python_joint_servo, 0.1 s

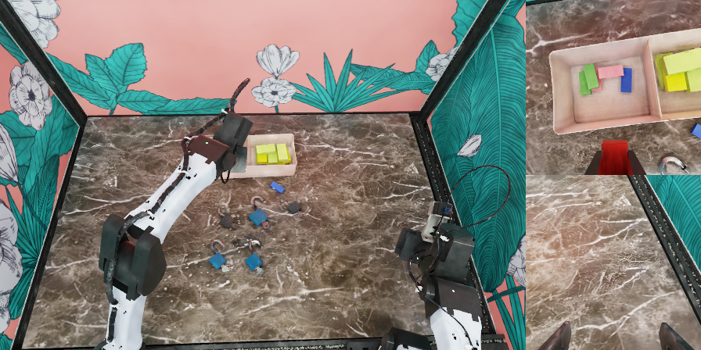R joints -16 46 31 -27 1 0, 257 -384 138, 71 -23 -67, -30 -95 0, 68. L joints -33 124 113 -51 -16 -20, 487 78 140, 53 2 -85, -8 -99 -7, 18. Camera -10 3 920, 49 -2 -87, -3 -100 0
right.servo_j([-0.273, 0.807, 0.548, -0.475, 0.013, 0.000])
right.gripper.move(0.068)
left.servo_j([-0.582, 2.162, 1.980, -0.882, -0.281, -0.351])
left.gripper.move(0.018)

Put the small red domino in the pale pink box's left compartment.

left.servo_j([-0.535, 2.295, 2.184, -0.953, -0.323, -0.384])
left.gripper.move(0.003)
